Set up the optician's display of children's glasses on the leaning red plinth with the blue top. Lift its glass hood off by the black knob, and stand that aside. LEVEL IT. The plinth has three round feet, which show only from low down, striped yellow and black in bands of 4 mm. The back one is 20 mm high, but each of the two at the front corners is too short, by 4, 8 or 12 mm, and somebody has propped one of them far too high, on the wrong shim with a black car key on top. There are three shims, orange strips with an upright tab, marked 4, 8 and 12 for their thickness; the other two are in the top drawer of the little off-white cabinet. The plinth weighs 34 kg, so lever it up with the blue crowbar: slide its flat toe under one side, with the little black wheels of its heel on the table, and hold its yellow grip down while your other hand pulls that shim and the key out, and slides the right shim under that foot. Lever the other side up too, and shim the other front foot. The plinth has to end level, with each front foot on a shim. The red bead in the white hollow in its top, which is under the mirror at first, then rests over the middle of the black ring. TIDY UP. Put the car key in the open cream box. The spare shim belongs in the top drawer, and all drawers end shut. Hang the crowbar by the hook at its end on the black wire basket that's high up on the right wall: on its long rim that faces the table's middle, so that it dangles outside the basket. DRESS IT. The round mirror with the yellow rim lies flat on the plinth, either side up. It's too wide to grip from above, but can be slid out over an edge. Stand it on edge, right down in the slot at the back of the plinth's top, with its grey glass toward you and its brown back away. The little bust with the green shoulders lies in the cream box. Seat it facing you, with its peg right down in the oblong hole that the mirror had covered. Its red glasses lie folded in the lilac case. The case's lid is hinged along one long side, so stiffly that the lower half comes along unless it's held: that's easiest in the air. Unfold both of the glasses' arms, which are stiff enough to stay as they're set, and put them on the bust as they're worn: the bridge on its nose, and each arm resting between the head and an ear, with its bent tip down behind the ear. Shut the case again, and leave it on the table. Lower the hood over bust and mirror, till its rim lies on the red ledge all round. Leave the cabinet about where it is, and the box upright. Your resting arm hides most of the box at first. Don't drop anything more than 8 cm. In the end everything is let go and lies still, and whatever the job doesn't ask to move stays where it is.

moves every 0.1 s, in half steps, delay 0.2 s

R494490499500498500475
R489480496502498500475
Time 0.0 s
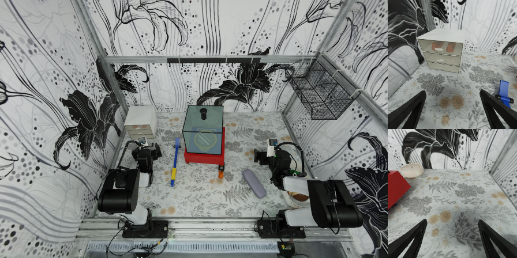C551 R598702379499542591600500501095 L436699386480532593597496522094

R472452494504494501486
R455422491509490502500
R443396490509486502500
R438382489509486502500
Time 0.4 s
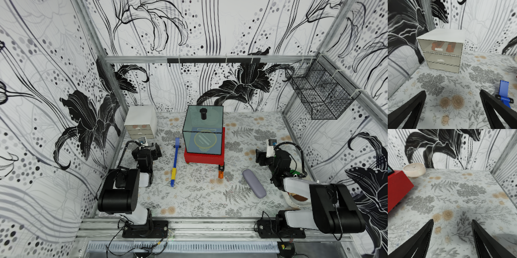C551 R596699377496542591600500504071 L436699386480532593597496522094

R435384483505488503500
R436392479500488502500
R438400477498490502500
R442398476498490502500
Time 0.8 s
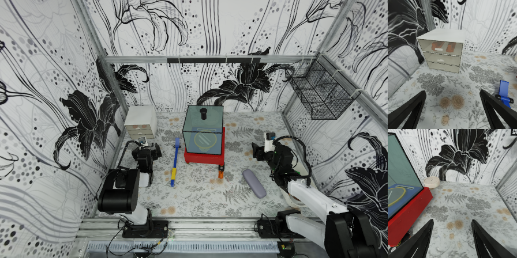C551 R584679376486533593599500515071 L436699386480532593597496522094

R440396476498490502500
R442390476500490502500
R433392482503488503500
R428396487505486503500
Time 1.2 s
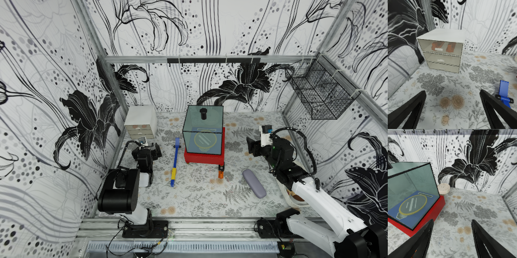C551 R574664373478532592597500523071 L436699386480532593597496522094

R427420501505486503500
R427442512505486503500
R430456517507488503500
R427462524509486504500
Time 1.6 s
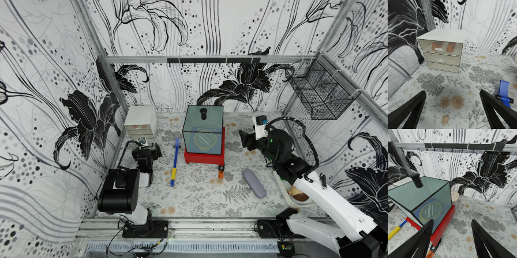C551 R559646371467527590594500535071 L436699386480532593597496522094

R423458531513484505500
R420452536518484508500
R414452539521480510500
R412452539523478511500
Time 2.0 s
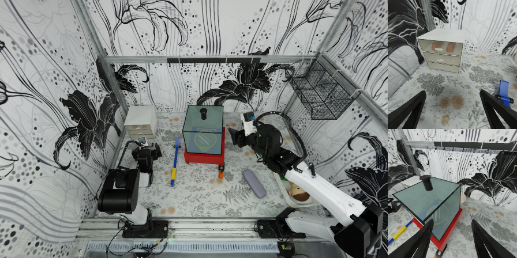C551 R549646374461529587591499541071 L436699386480532593597496522094

R416452538523478511500
R436450526522482510500
R443448520521484510500
R450446517521486510500
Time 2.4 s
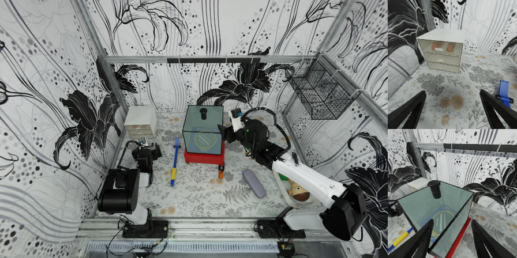C551 R536647382452526584587499550071 L436699386480532593597496522094

R450450517519486510500
R454458514516488509500
R462462512514490507500
R465460509514492507500
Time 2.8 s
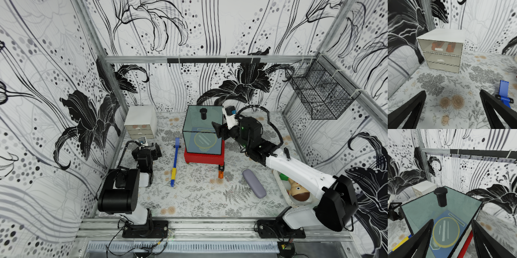C551 R530646385447521582584498554071 L436699386480532593597496522094

R475460507514492507500
R475462505514492507500
R475464507512492508500
R473466510511494506500
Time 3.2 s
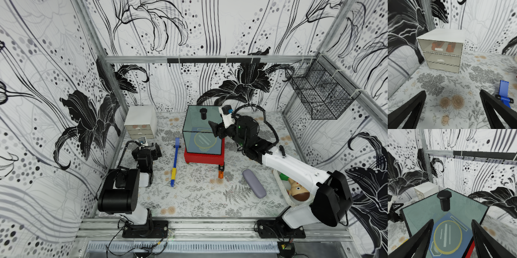C551 R526646386445520581582498557071 L436699386480532593597496522094

R473466508511494506500
R478466505511494506500
R482464502509496506500
R486464501509496506500
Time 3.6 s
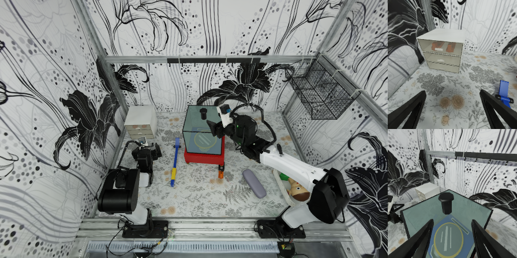C551 R524646387443519580581497558071 L436699386480532593597496522094

R488466501509496506500
R488470501509496506500
R488470501509498506500
R490474502507498505500
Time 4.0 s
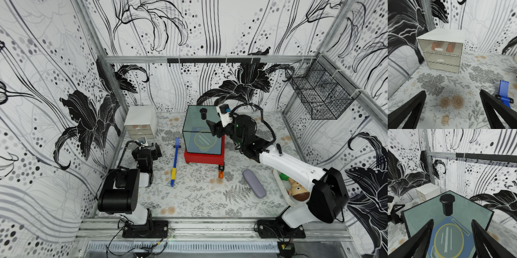C551 R524645387442518580581497559071 L436699386480532593597496522094

R494480501505498503500
R498490500
hold
R502504502
